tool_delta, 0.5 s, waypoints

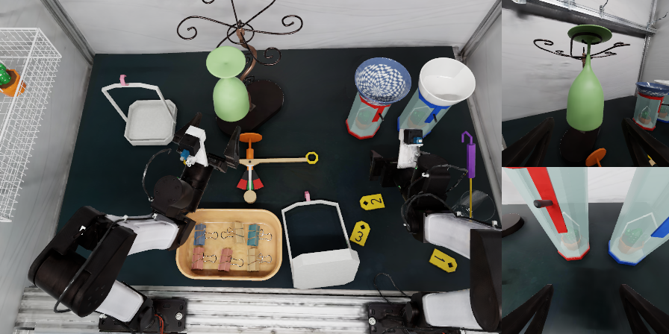R 301 812 370, -7 50 87, 100 4 6, 88. L -116 656 378, 39 -20 90, 92 0 -39, 88. Camera 876, -6 92 39, 100 7 0

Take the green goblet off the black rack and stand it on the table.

L484504574499500499500
